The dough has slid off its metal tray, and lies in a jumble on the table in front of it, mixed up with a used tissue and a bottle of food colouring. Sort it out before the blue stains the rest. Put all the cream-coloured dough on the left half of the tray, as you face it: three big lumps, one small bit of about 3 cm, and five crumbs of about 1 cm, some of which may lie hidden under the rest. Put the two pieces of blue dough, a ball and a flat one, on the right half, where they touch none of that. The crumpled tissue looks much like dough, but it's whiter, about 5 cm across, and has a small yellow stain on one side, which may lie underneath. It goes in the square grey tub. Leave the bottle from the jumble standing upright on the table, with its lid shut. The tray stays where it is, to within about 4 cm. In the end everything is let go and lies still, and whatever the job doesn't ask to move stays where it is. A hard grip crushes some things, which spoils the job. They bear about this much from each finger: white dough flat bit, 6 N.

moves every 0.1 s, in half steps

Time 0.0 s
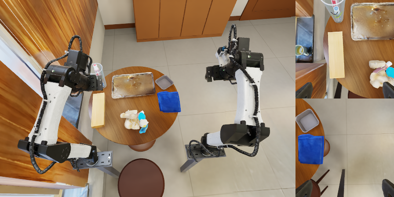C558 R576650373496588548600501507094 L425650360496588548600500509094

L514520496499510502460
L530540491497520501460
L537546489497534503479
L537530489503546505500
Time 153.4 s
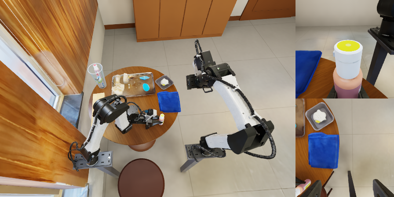C558 R553665373496588548600501507069 L513714344599513500500499400023

L499492504
L501492504
L499492504
L499492504
L501494504
L501494504
L499494504
L499494504
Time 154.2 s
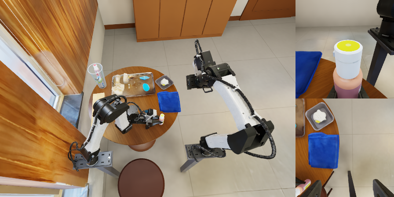C558 R553665373496588548600501507069 L513714344599512500500500400023

L499496504
L499496504
L499496504
hold
L499498502503500499533
L500498500503500499533
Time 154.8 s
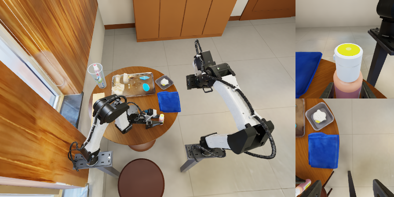C558 R553665373496588548600501507069 L513713344599511500500500400045

L502498501502500501519
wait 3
L479500502
L456498501
L438460497
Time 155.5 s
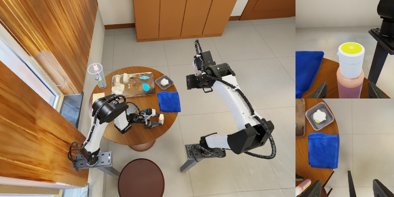C558 R553665373496588548600501507069 L510713345599512501501500400055

L430420495
L452410491495498511500
L470434489487492523500
L471486487471486539500
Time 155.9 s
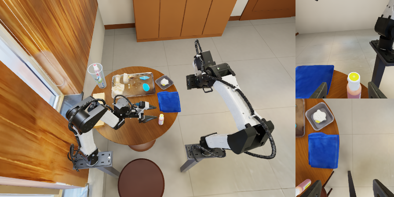C558 R553665373496588548600501507069 L503692346599510505505505400055

L463528492460478553500
L454552498457474558500
L449558503459472558500
L446562506462472555500
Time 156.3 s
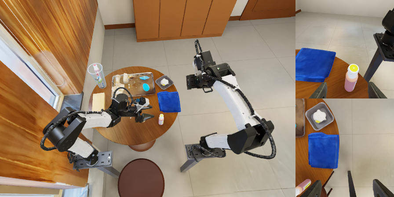C558 R553665373496588548600501507069 L498691346594531513516493402055

L443564507462470555500
L441562507464470554500
L438556510467470552500
L436550509469470551500
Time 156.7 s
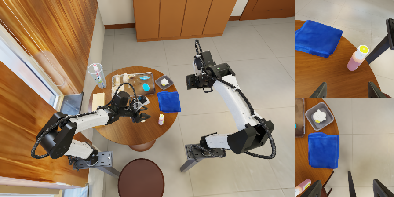C558 R553665373496588548600501507069 L492697348583553518531483407055

L434546509472470550500
L436544505472472550500
L434542504471470547500
L434538504471470547500
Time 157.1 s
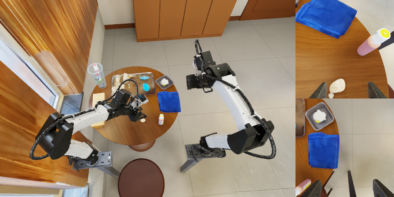C558 R553665373496588548600501507069 L485701350567571521546483413055

L432542504468468549500
L430546501466468548500
L429554499466466550500
L427558494463466551500
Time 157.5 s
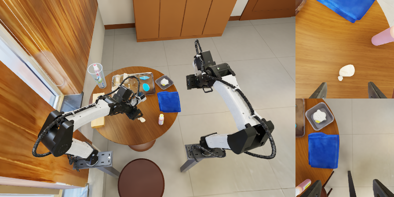C558 R553665373496588548600501507069 L478703352550584521560484421055

L427554494465466552500
L428552494465466552500
L428550494465466552500
L432554491465466552500
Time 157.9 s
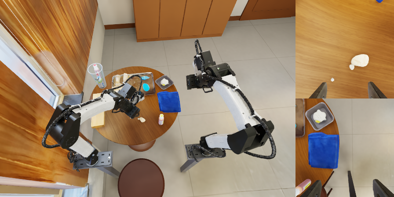C558 R553665373496588548600501507069 L472708354529595515572489432055

L435554486468468549500
L443546482472474542500
L453542481477478533500
L464536482481482528500
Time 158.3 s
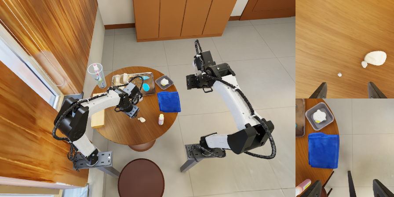C558 R553665373496588548600501507069 L468713354515599509580494440055

L470536482484486524500
L474534483484488524500
L476534484485488522500
L478532483485488522500
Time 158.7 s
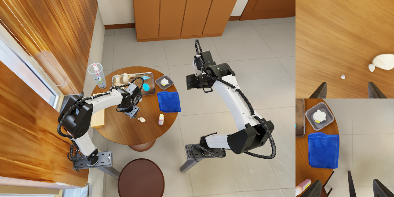C558 R553665373496588548600501507069 L466716355509599506583496445055

L479532481485490521500
L479526479486492519500
L481520479486496517500
L481516479489496515500
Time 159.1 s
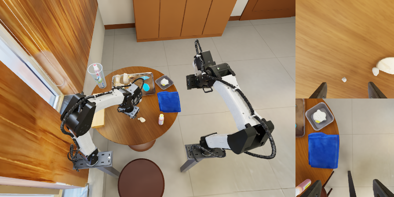C558 R553665373496588548600501507069 L466718355506600505585497447055

L481514479489498513500
L482516478489498513500
L482516478489498513500
L483514480489498513500
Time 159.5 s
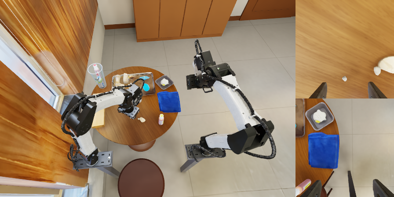C558 R553665373496588548600501507069 L465719354503600503585499447055

L486510485491498510500
L492502491496498505500
L497498497
hold
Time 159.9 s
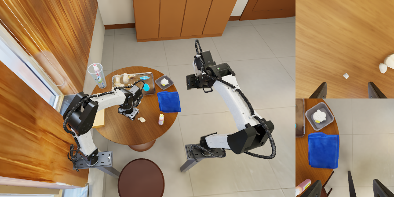C558 R553665373496588548600501507069 L464720352500600500585500448055

hold
hold
L502498501501500498469
L502498501501500498469
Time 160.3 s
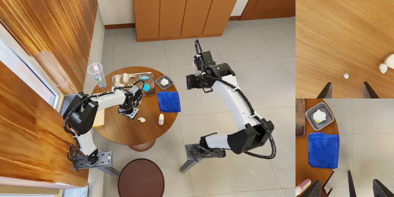C558 R553665373496588548600501507069 L464720352500600500585500448033

L502498501501500498483
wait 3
L501504503
L501510503
L499516504
L498522506
L498526506
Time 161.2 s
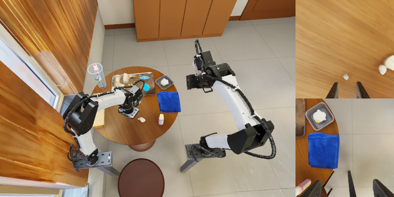C558 R553665373496588548600501507069 L464720353500600501585500448024

L497526503
L496524499
L494524498
L494524498
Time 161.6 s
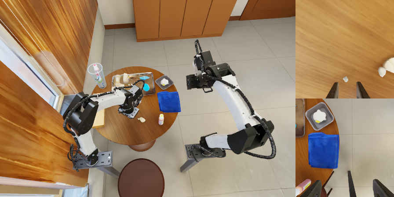C558 R553665373496588548600501507069 L465721353501600502586500448024

L493524496
L493522496
L495518496
L497510501
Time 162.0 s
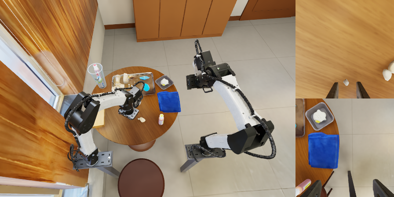C558 R553665373496588548600501507069 L464723352500600501585500448024

L499504504
hold
hold
L496500499499502502482
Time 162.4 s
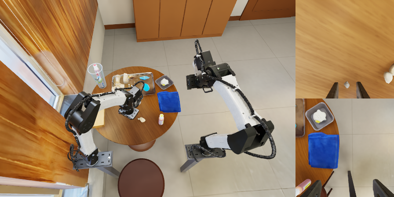C558 R553665373496588548600501507069 L464723353500600501586500448019

L498500499499502502482
L499500497499502502492
hold
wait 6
L498458506
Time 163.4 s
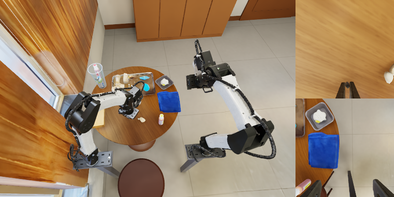C558 R553665373496588548600501507069 L464723353500600501585500448007

L498416514499496502500
L496412545503494503500
L494424573508490502500
L481452580505488506500
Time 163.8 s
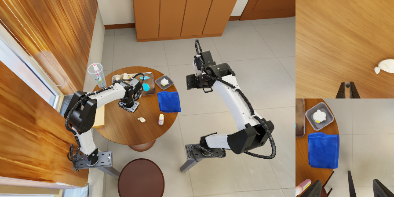C558 R553665373496588548600501507069 L465712361501600503587501451007

L476480583501490509500
L478490583501492511500
L481490586505492510500
L484486591508492509500
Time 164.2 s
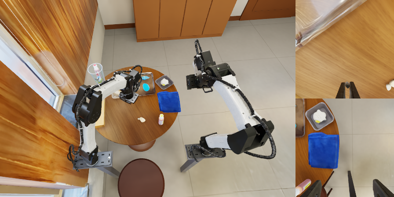C558 R553665373496588548600501507069 L463712374497600503589504455007

L482484591508490509500
L481486593506490508500
L480488590506490508500
L478488590505490510500
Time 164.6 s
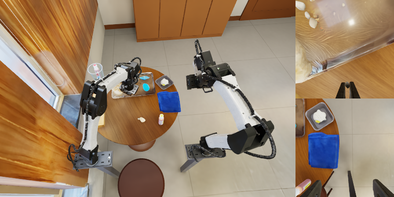C558 R553665373496588548600501507069 L462712390495600506592507460007

L478490585505490510500
L480490557503494509500
L480502544501494509500
L482510536500494508500
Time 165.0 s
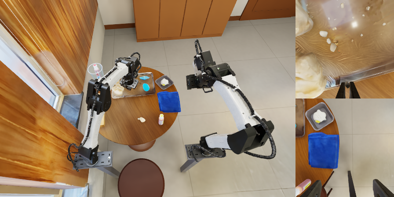C558 R553665373496588548600501507069 L461712400492599508593510464007

L486516546502492507500
L484516543502492507500
L482512536502492507500
L486502525503494505500
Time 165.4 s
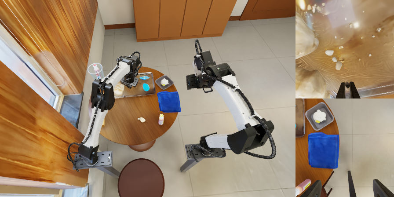C558 R553665373496588548600501507069 L460716406490599508593512465007

L487502515503494505500
L487506507503494503500
L489510509503496503500
L489516509503496503500
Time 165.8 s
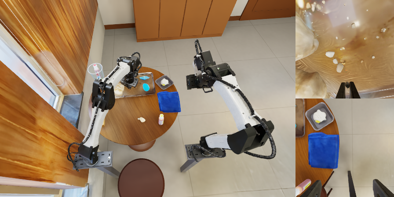C558 R553665373496588548600501507069 L460717406489599507593512465007

L492516512506496502500
L493518515506496502500
L493512515508496500500
L494502519508496500500
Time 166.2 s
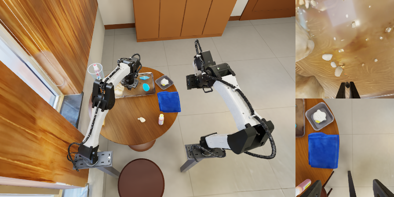C558 R553665373496588548600501507069 L459720405489599506593513465007

L495500517508496500500
L496492520508496500500
L494492519508496500500
L494492519508496500500
L496492520508496500500
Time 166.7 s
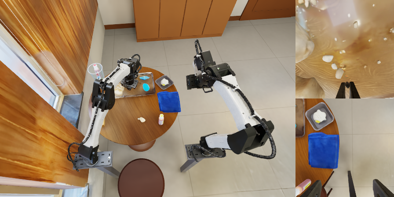C558 R553665373496588548600501507069 L459721406488599506593513466007

L497492516508496500500
L501494511506496500500
L503496505
hold
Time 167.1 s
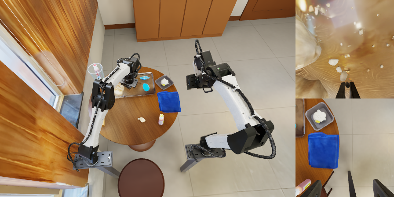C558 R553665373496588548600501507069 L458720407488599509593515467007

hold
hold
L502498501501500498517
L502498501501500498517
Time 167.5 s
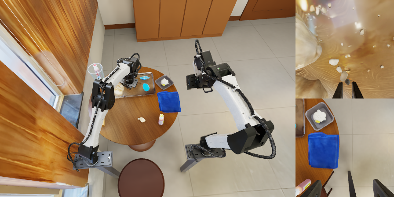C558 R553665373496588548600501507069 L458720408488599509594515468017

L502498501501500498511
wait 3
L504476495498504499500
L506454494498506499500
L514442469496520499500
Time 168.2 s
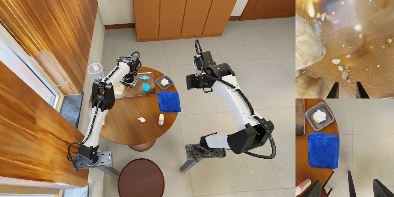C558 R553665373496588548600501507069 L459717409489599512594514468023

L522448436490532499500
L516462423487534500500
L529462415490540497500
L538466413494544494500
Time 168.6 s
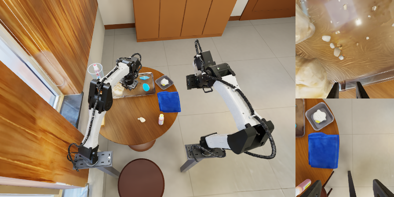C558 R553665373496588548600501507069 L459714399488599507589514456023

L537474422496542492500
L543480423499544491500
L543484423499544489500
L539486428499542491500
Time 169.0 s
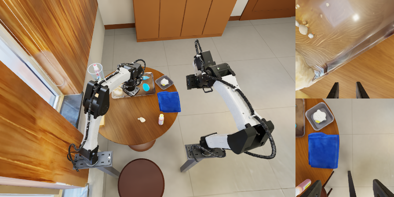C558 R553665373496588548600501507069 L463713386489599505580512441023

L542484425499544489500
L541486423497544489500
L537486423497542491500
L538486420497542491500
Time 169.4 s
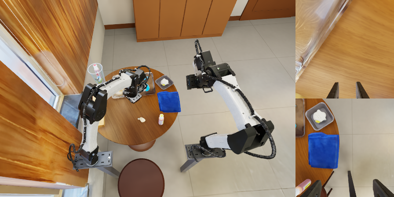C558 R553665373496588548600501507069 L467713375492600505568509428023

L539488416495544490500
L534490418495542490500
L536490419495542490500
L533492420495540490500
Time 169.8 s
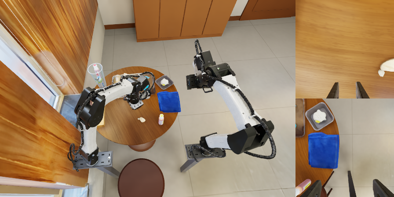C558 R553665373496588548600501507069 L471713364494600504555507417023

L530494424495538490500
L525494439495532490500
L518504455496526492500
L515512465496522492500
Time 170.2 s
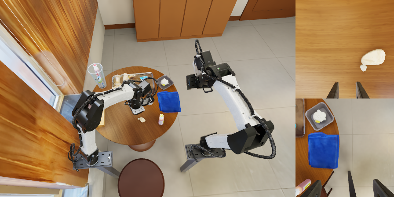C558 R553665373496588548600501507070 L474714356496600503545505411023

L513518466495522494500
L514514469496522492500
L515510473496520492500
L513508473496518492500
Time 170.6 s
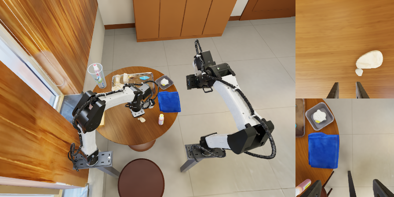C558 R553665373496588548600501507070 L474717354497600503540504408023

L513508473496518492500
L511510472495518494500
L511508472495516494500
L512502476495514494500
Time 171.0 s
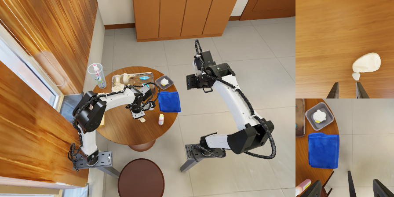C558 R553665373496588548600501507070 L475719353497600503537503407023

L509500478495512494500
L508498480495512494500
L507498479495510494500
L505498478495510496500
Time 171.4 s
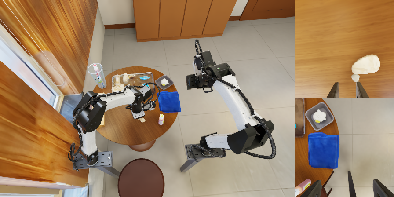C558 R553665373496588548600501507070 L475720353498600503536503407023

L505498478495510496500
L505494483497508497500
L504492489497506497500
L502494494
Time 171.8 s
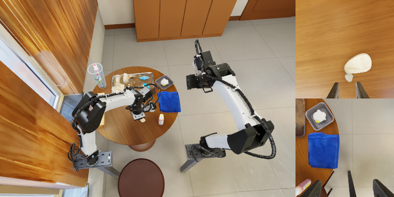C558 R553665373496588548600501507070 L476719351500600501532501405023

L499498496
L497500497
L495500496
L494500498
L494500498
L495500496
L496500499
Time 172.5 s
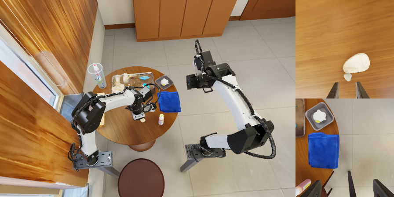C558 R553665373496588548600501507070 L476719351500600501532501405023

L496500499
hold
hold
hold
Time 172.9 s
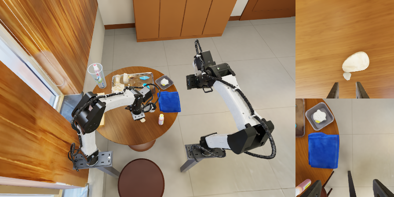C558 R553665373496588548600501507070 L476719350500600500532500405023

hold
L499506502
L500512500
L500518500
L499522502
L505524506
